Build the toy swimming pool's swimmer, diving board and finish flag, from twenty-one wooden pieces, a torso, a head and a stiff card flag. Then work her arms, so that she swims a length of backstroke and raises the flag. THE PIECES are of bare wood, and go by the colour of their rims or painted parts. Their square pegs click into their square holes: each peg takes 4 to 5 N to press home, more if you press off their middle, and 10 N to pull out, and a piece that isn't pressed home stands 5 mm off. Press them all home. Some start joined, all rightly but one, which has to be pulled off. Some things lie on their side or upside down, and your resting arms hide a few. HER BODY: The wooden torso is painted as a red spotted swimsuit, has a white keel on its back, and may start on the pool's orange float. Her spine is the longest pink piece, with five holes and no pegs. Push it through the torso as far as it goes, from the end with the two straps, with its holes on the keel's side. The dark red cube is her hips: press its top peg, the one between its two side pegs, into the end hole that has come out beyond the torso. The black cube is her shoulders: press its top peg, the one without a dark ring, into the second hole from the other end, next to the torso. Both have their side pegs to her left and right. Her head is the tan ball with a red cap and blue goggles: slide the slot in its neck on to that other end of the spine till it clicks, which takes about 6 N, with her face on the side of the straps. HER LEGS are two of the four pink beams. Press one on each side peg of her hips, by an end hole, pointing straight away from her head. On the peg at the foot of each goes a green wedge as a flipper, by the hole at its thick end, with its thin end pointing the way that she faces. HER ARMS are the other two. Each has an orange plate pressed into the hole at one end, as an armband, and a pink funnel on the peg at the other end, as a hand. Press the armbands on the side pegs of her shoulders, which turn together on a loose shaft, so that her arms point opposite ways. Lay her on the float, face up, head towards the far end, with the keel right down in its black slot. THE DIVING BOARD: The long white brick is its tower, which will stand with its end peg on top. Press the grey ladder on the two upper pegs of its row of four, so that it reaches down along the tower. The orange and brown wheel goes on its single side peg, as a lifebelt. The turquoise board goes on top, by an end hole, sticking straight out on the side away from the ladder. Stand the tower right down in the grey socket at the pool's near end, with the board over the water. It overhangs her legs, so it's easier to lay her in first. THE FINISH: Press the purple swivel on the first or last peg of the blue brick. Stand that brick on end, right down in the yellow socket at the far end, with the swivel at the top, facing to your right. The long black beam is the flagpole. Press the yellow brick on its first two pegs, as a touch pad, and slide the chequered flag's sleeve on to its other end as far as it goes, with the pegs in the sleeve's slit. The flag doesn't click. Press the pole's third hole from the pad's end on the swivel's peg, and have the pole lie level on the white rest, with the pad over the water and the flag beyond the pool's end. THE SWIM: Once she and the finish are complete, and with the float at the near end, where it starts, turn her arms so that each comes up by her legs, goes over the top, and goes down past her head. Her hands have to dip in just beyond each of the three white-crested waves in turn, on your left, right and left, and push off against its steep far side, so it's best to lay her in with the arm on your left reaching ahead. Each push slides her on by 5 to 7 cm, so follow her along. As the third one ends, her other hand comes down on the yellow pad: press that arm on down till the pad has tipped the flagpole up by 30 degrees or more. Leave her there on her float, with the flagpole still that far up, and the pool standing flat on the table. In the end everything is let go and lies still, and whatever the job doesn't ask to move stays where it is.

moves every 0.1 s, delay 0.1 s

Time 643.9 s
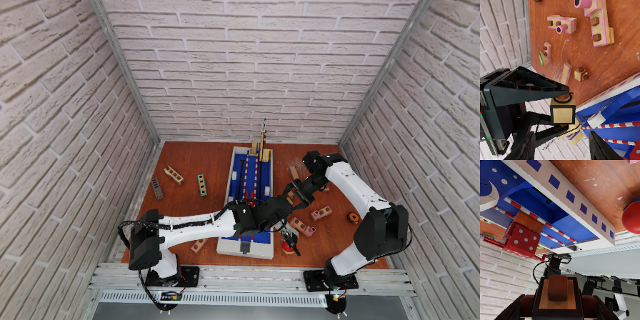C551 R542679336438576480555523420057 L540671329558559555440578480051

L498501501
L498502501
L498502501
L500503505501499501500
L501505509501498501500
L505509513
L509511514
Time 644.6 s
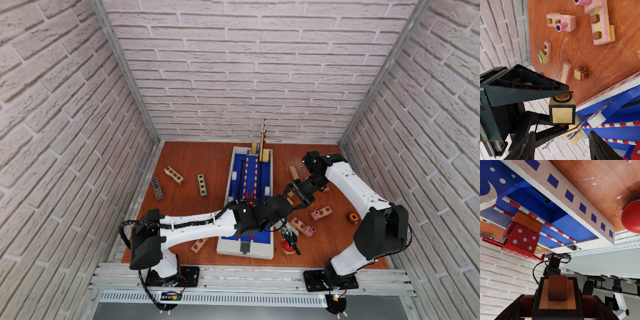C551 R542679335438576480555523419057 L540673331557560556440577479051

L511509513
L509504508
L508501506
L508499505
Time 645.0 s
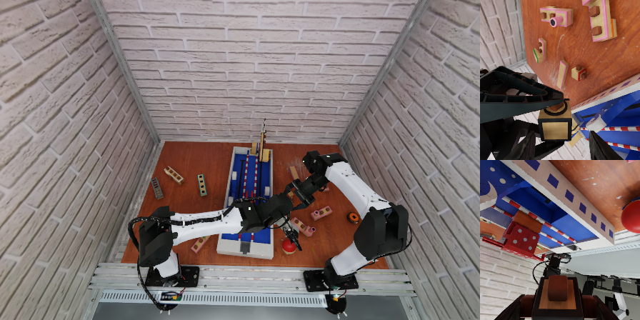C551 R542679335438576480555523419057 L542677334555560558439576479051

L509501505
L508503505
L508505505
L508504505
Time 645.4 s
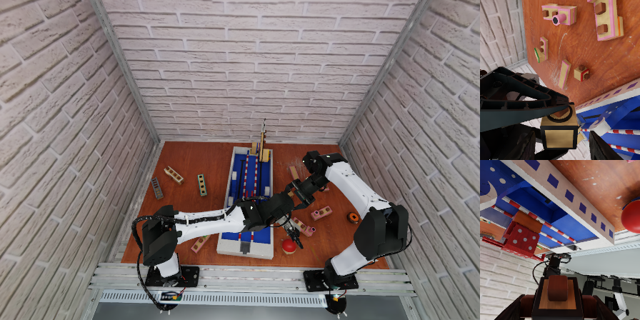C551 R542679335438576480555523419057 L544678336555559558440577479051

L507502503
L506500501
L504498500
L504498499
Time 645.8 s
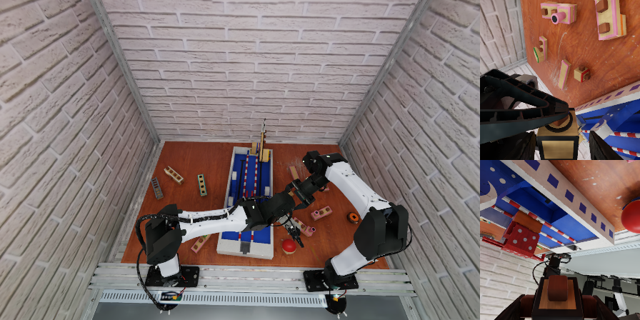C551 R542679335438576480555523419057 L545679337555559559440577479051

L504499499
L503499499
L503500499
L503500499
L503500499
L503500498
L503500498
L503500499
L503500499
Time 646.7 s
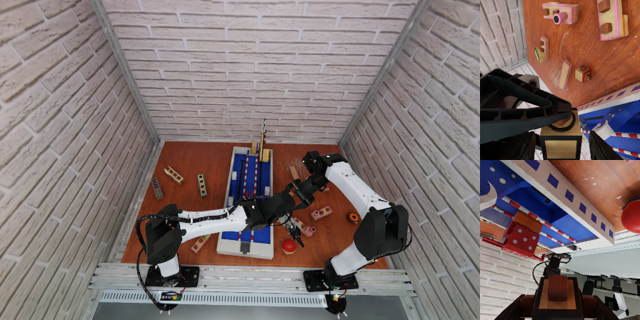C551 R542679335438576480555523419057 L545678337556559558440577479051

L502500499
L502500499
L502500499
L502500499
L502500499
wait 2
L501500500500500500460
L500500500500500500460
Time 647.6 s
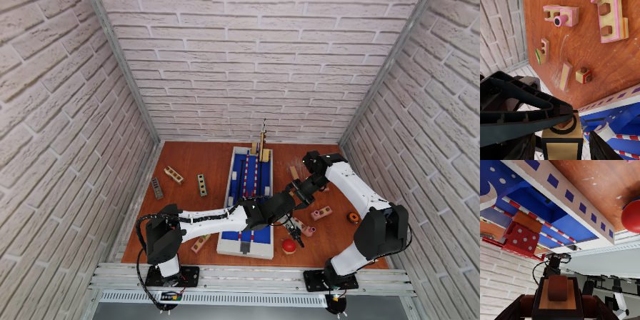C551 R542679335438576480555523419057 L546678337557559558440577479033

L500500500500500500467
L500500500500500500470
L500500500500500500470
L500500500500500500470
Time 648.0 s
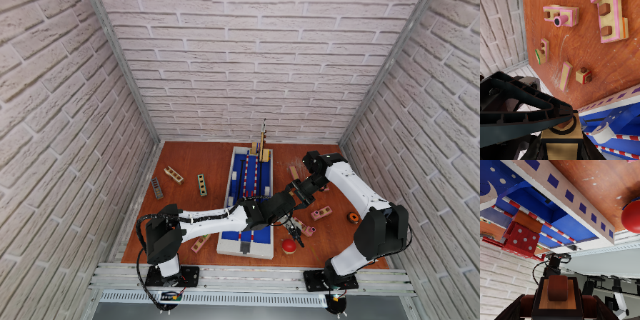C551 R542679335438576480555523419057 L545678337557559558440577479031

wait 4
R500500500500500500518
R500500500500500500518
R500500500500500500516
hold
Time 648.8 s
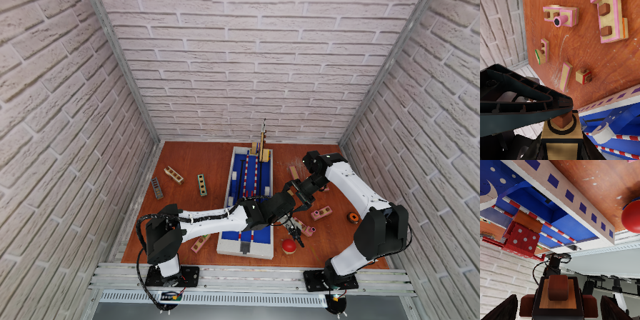C551 R542679335438576480555523419074 L546678337557559558440577479031

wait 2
R509492504
R517483507501499499500
R522487513506496497500
R524496515510492494500
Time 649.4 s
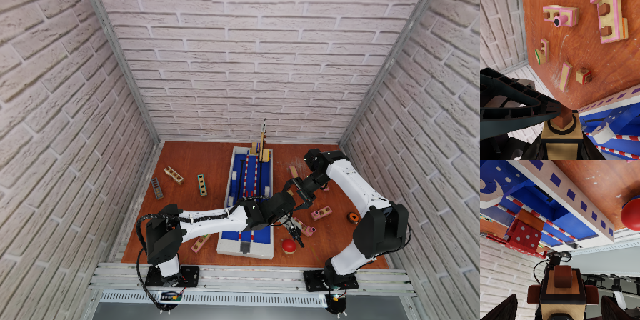C551 R545674338438576481554525420074 L546678337557559558440577479031

R526515519516486488500
R529527527521482484500
R532533535526479481500
R534535541531478480500
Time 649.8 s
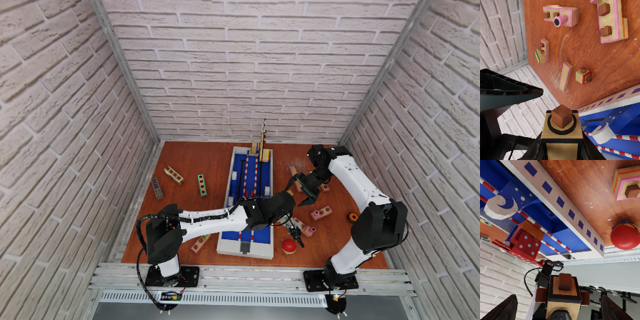C551 R550679343448584485568529432074 L546678337557559558440577479031

R535536545533477480500
R536538545533477479500
R536537547533477479482
R536535549534477479482
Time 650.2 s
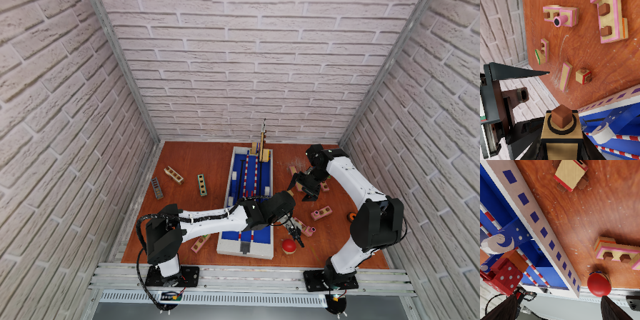C551 R558690352465594498585531457066 L546678337557559558440577479031

R536531552536477479490
R536528554537477479500
R534523554537478480500
R533517555538479480500
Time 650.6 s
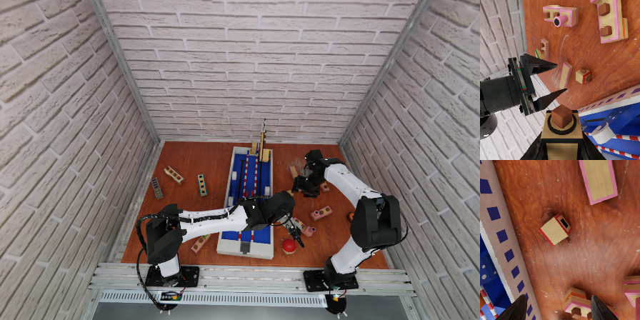C551 R566704361478596515596524485056 L546678337557559558440577479031

R529510552536481482500
R526504549533484484500
R521498544529487487500
R518497539525490489500
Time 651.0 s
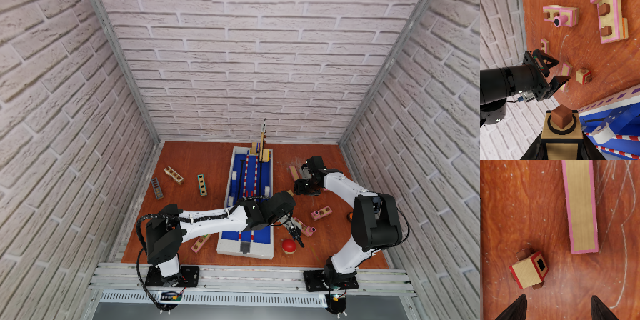C551 R572712370486593534599513506056 L546678337557559558440577479031

R515497532520493491500
R513499527516496493500
R512502522512498494500
R511506518509500495500
